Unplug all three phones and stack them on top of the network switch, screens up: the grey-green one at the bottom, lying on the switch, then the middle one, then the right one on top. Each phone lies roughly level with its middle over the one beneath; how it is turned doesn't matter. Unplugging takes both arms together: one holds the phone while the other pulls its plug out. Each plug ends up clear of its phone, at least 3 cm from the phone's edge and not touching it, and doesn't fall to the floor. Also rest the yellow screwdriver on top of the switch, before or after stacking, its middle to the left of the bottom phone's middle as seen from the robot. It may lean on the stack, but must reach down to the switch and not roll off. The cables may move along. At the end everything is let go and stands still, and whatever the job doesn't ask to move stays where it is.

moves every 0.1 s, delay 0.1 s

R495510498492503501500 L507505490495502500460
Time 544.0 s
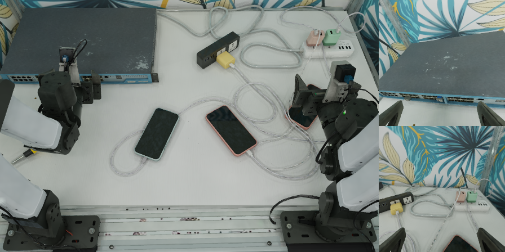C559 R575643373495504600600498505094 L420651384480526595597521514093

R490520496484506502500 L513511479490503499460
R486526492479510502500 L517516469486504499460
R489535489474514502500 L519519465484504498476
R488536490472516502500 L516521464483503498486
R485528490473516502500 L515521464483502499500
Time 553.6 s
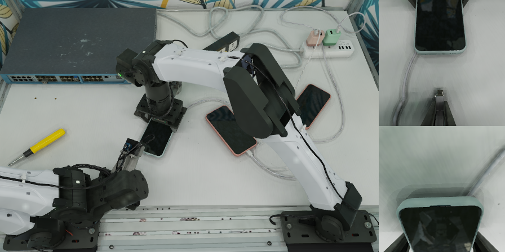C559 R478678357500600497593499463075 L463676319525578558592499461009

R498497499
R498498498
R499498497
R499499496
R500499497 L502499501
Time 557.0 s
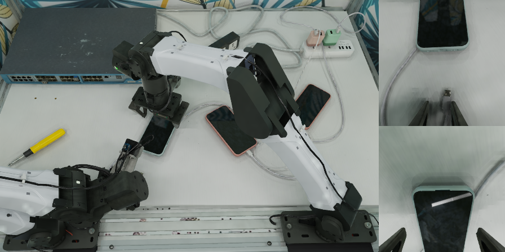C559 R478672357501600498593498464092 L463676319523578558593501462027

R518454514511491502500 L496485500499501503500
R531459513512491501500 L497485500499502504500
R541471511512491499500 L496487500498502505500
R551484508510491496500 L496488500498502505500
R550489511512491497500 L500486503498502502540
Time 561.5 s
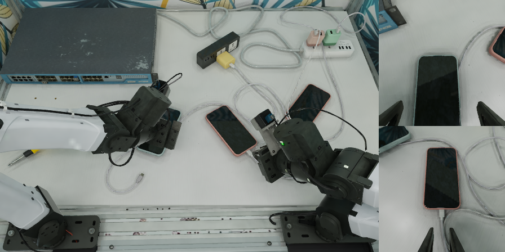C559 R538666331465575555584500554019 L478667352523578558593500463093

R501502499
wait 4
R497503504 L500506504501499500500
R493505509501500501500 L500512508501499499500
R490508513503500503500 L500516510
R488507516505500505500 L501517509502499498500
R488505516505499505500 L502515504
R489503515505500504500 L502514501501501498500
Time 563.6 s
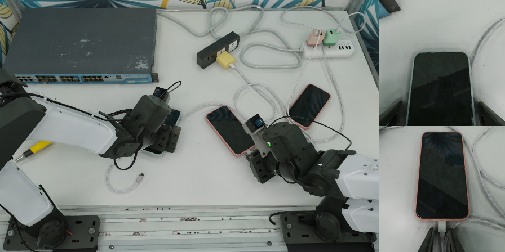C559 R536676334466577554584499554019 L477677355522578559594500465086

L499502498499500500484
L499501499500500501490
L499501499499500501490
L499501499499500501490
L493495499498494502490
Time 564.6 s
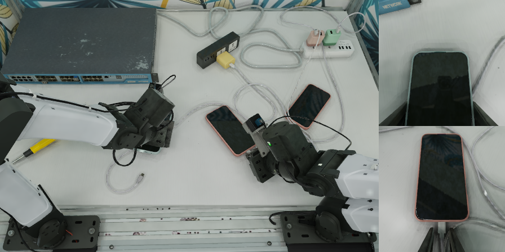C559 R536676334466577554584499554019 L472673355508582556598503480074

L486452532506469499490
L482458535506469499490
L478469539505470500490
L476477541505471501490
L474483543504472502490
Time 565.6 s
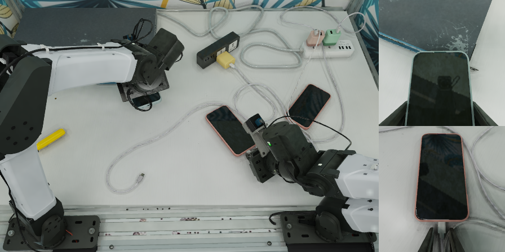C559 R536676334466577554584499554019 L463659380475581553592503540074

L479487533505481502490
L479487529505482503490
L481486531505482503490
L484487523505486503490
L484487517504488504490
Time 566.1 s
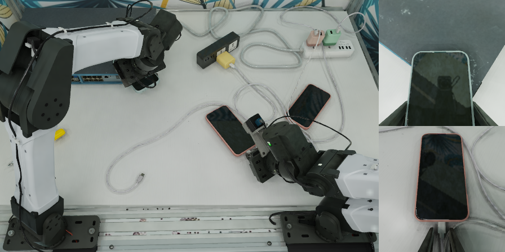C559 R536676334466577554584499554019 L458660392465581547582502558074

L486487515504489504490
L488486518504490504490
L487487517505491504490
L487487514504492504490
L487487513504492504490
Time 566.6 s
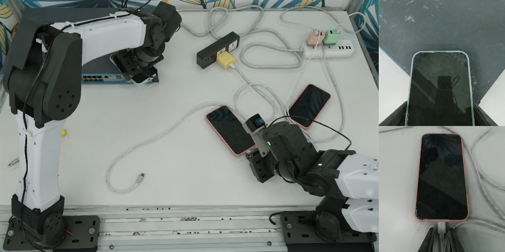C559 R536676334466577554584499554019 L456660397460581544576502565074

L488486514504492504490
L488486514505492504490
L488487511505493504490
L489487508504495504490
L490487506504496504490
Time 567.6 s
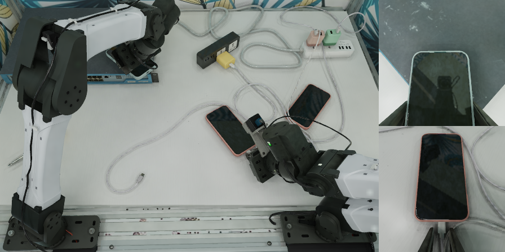C559 R536676334466577554584499554019 L454658401456580542571502570074

L497496501
L499498500
hold
hold
hold
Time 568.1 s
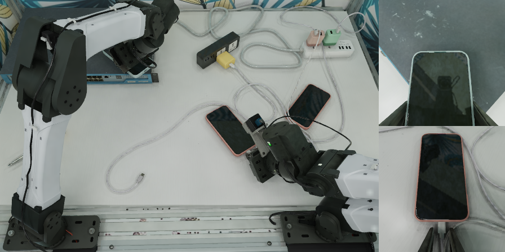C559 R536676334466577554584499554019 L453656402453577543569502572074

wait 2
L499504506
L497510513
L495514516501501499490
L495519518
L496519513
L499519508
L501518504
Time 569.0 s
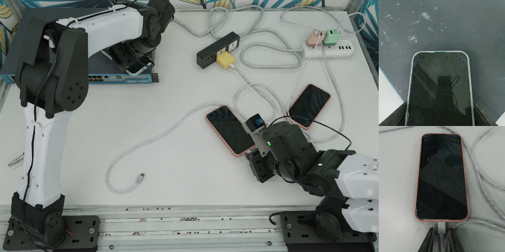C559 R536676334466577554584499554019 L450660406453576544569500573074

L501519500
L500519499497501500490
L500519498496501500490
L500516498497501500490
L500512499
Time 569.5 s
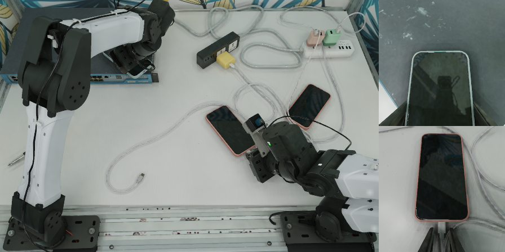C559 R536676334466577554584499554019 L450663407453576544569500572074

L500509499
L500509498
L500509498497501499520
L500509498497501500520
L500508498497501500514
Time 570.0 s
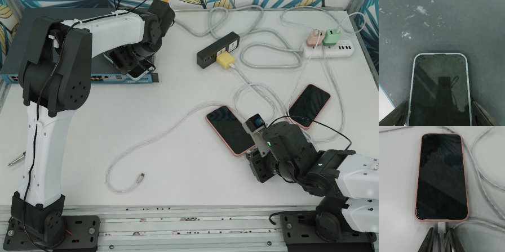C559 R536676334466577554584499554019 L450664407453576545569500572086

L500508497497501500500
L500508497497501500500
L500508497
L502496491496500500500
L504482486495499499500
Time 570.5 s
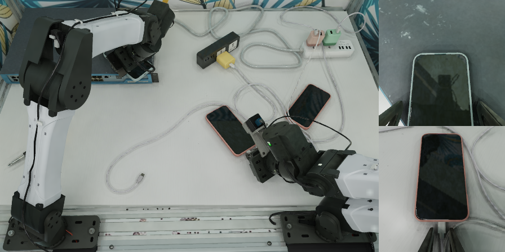C559 R536676334466577554584499554019 L450665407453576544569501572093

L516474480494500497500
L527468475494500494500
L533467475495500493500
L540475471495502492500
L541482468494502492500
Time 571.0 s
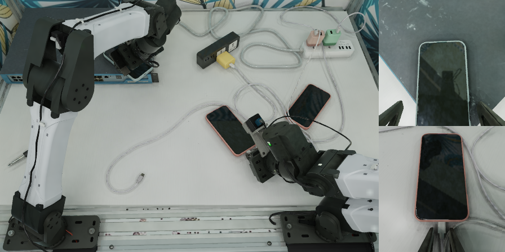C559 R536676334466577554584499554019 L456660402455581538570505571093

L540489467494502492500
L541490468494502492500
L543491469494502492500
L542493470494502492500
L542497469493502492500
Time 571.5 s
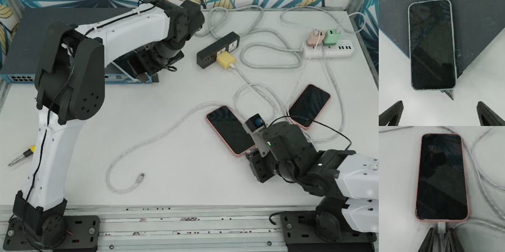C559 R536676334466577554584499554019 L471658392464586535574504567093

L541501467492502493500
L540502467492502494500
L541501467492502494500
L541500467492502494500
L540500467492502493500
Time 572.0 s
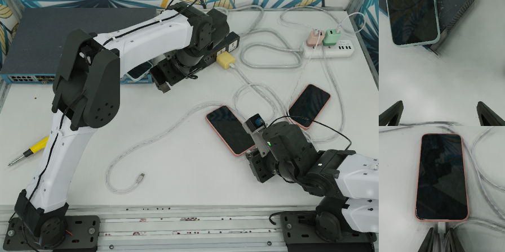C559 R536676334466577554584499554019 L487660383472591530578503563093

L540502466492502494500
L540504466492502494500
L540505467492502494500
L538507466492502494500
L533507468492502495500
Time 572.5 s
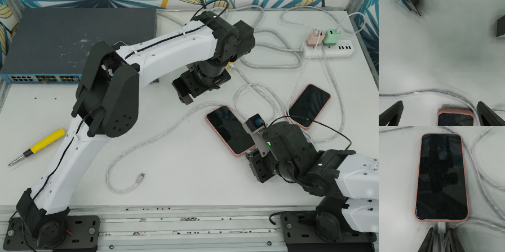C559 R536676334466577554584499554019 L502663373481595524581502559093

L529506471492501495500
L524505476493501496500
L516501481495500497500
L513500483496500498500
L513499484496500498500
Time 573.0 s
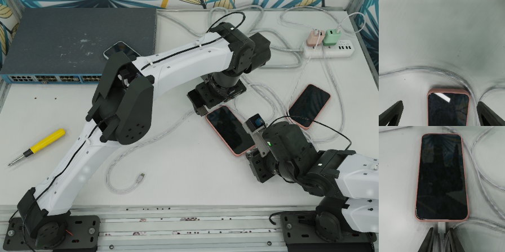C559 R536676334466577554584499554019 L512667367486597519583501556093

L514500484496500498500
L513501484496500498500
L511500483496500499500
L510499484497500499500
L510499485497500499500
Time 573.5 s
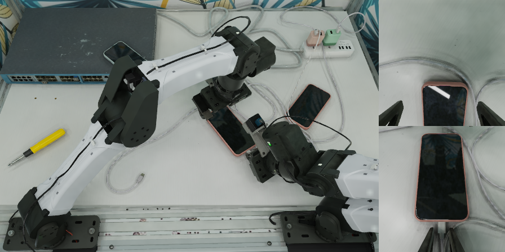C559 R536676334466577554584499554019 L515668365488598516583501555093

L509499486
L508498488
L505497489
L503496489
L503495490
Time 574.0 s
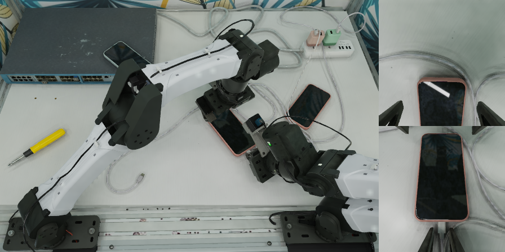C559 R536676334466577554584499554019 L517669363489598516584501555093

L503495490
L503495490
L503496491
L502498494
L500499497
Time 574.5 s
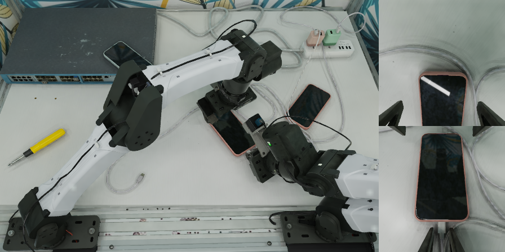C559 R536676334466577554584499554019 L518668361489598514583501555093

hold
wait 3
L503506500500501499500
L507513499
R499500501 L508518498501501498500
R498501502500500501500 L509522498
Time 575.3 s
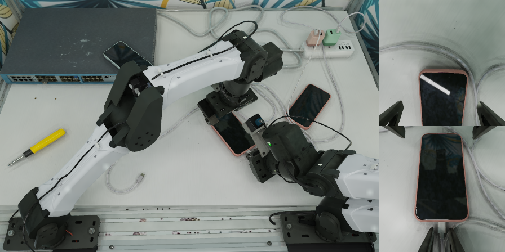C559 R536676334466577554584499554019 L519669361489598514583501555093

R498502503 L507521497
R497501504 L507515500502501498500
R497501503 L505513500
R498502501 L502511500501501499500
R499503500 L503506500
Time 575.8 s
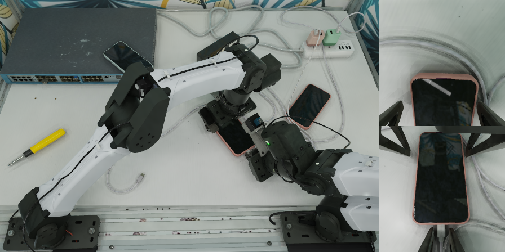C559 R536677335467577554585499553019 L519677359488598513584502555093

R500505498 L503502500
R500504498 L503503500
R501504497 L503503500
R502505497 L503502500
R502505497 L503502501
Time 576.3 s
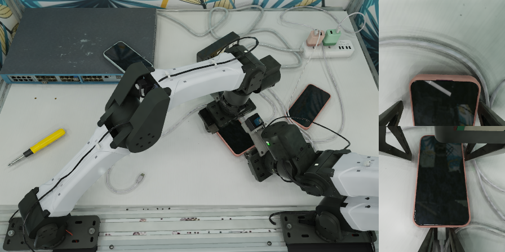C559 R535677335466576555585500553019 L519677359489598513584502555093

R502505497499499499481 L503502501501501499471
R502505497499499499481 L503502500501501499471
R502505496498499499491 L500501498500501501484
R502504497498499499491 L499501498499500501490
R502504497498499499491 L499501498499500501490
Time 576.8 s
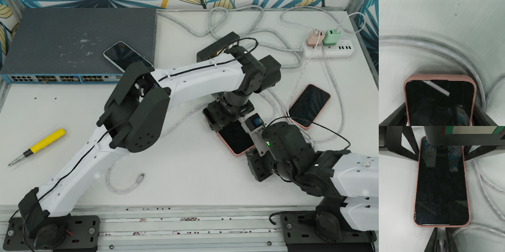C559 R535677336465575556584500554009 L520677360490598515584500555074

R503504497 L499501498499501501490
R505506494498500498491 L497503502
R508507490497500497491 L496505506
R512508485496501496491 L494507508
R517509480495501495491 L492508510
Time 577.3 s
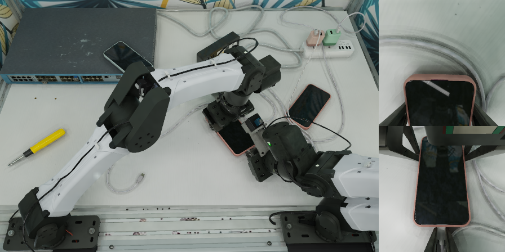C559 R535677335465575556584500554009 L520677360490598515584500555074

R515507480496501496491 L490508512
R513505482497501498491 L486508517
R511507486496502497491 L482507522501500504490
R508506492497502497491 L480506524501499504490
R505504496498501498491 L479506525501498504490
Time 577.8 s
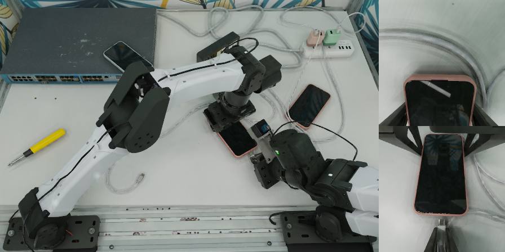C559 R538676331463575556584500555009 L521677358492599512586500552074

R504503497 L479503527502497503490
R504503497 L479501528502496503490
R504504497 L479499530503495503490
R504504496498501498491 L480497532503494502490
R504504497 L481496530504494502490
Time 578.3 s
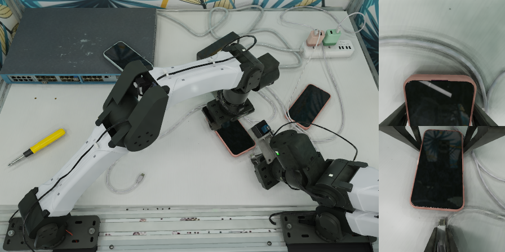C559 R538676331464575555584500554009 L520677359492599511587501549074

R503503498 L484496524504495502490
R502503498 L488496518503496502490
R502503498 L490496515503497502490
R502502498 L491496514503497502490
R502502498 L491495514503497502490
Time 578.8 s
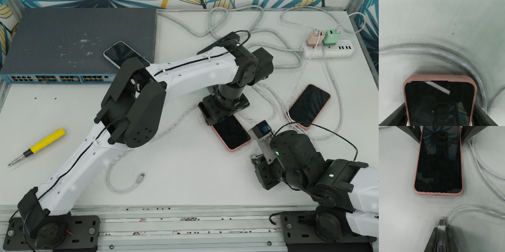C559 R539677331464575555584500554009 L517677363491599512586501552074

R502502498 L491496513503497501490
R501502499 L493496511503497501490
R501502499 L496496507
R501502499 L500496502
R501502499 L502497499
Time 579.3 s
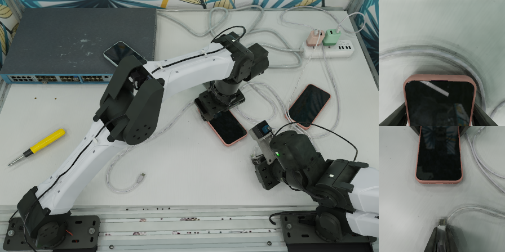C559 R539677330465575555584500554009 L515677367489599513584502554074

R501502499 L502497499
R501502499 L502497499
R501502499 L502497499
R501502499 L502497499
L502497499
L502497499
L502498500
L501498500
L501497500
L501498500
L501498500
L501498500
L501498501
L501498500
L501498501
L501498501
R501501499499500499517 L498489502
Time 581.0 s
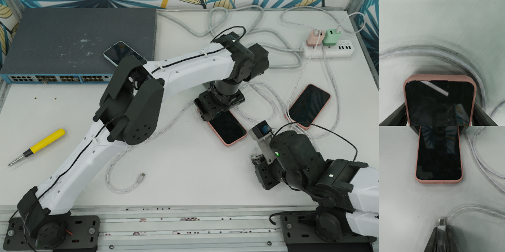C559 R539677330465575555584500554009 L514677367489598514584502555074

R501501499499500499517 L494479503500501499490
R505492497495506498514 L491465505501502498490
R511482496491514496500 L490453506501503496490
R512468498487519496500 L483449510501504496490
R506454503487521500500 L477451512500505496490
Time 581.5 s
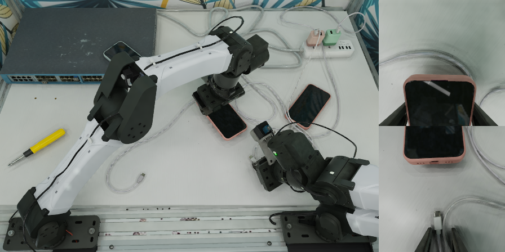C559 R540677329469580552586500551025 L514671368490598517584499555074

R501445519491521505540 L472460517499506498490
R500445529495521508540 L468469518498507499490
R508456536496521509540 L467481520497508500490
R510464539497520509529 L467488521497508500490
R504470534500514509520 L476493514497508500490
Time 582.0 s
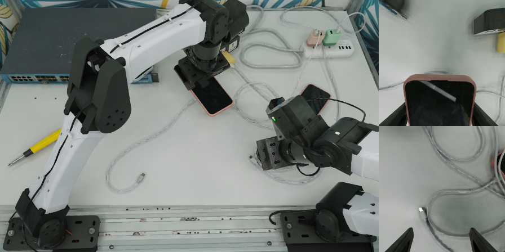C559 R547665331488590541597502525073 L504654377494597522585493553074

R504472536502512509506 L477496513496508499490
R507473540502512509500 L476498514497509499490
R505471541505511508500 L482498511497508498490
R507471545505511507500 L478497515497507498490
R510473546505512506500 L477496519497507497490
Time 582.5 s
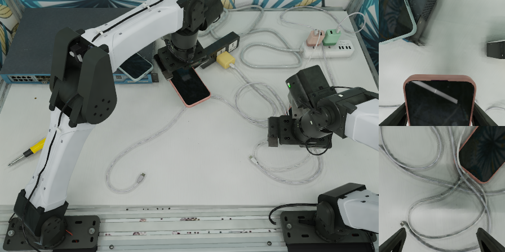C559 R558664339497596528600504497092 L489654385491597521587498549074

R508474543506510506500 L483497513497507497490
R511474546506511505500 L480497515497506496490
R514474548505512504500 L477498516497507496490
R511475546507510504500 L484498512497507496490
R515476548507511503500 L480498515497506496490
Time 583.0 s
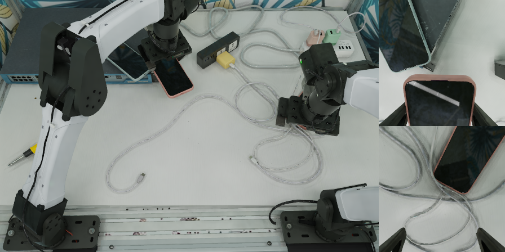C559 R566662348501598519598503478092 L478654392490597520588500547074

R517477548506513503500 L479497517497507496490
R513477546507511503500 L486497513498507496490
R518481548506513503500 L482497518498506496490
R520484548505515502500 L479499520498507496490
R516485545506513502500 L486499517498506495490
